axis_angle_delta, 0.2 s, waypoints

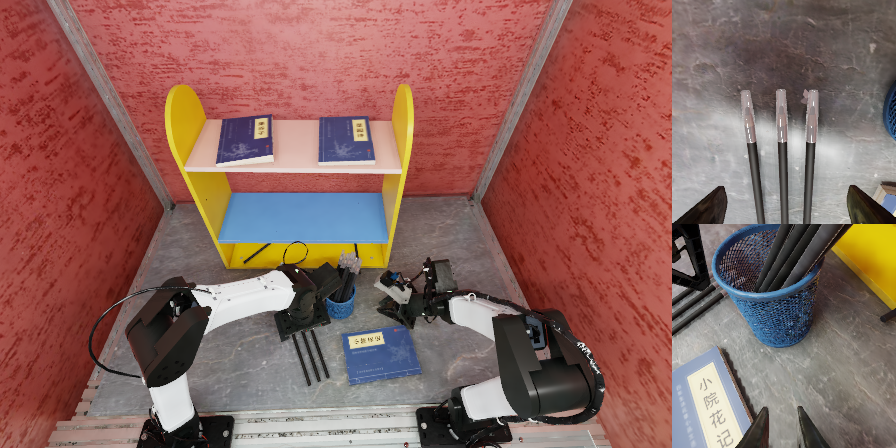R 266 -156 71, 27 74 -62, 90 -42 -10, 19. L 226 54 55, 10 4 -99, 34 -94 0, 79. Camera -125 -22 855, 66 -2 -75, -3 -100 0

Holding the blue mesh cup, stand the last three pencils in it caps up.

right position: 0.8 1.2 1.5; rotation: 0.52 -0.60 0.61 9.9; gripper: 1.9
left position: -0.4 0.1 -0.1; rotation: 0.52 0.82 0.23 1.4; gripper: 8.0
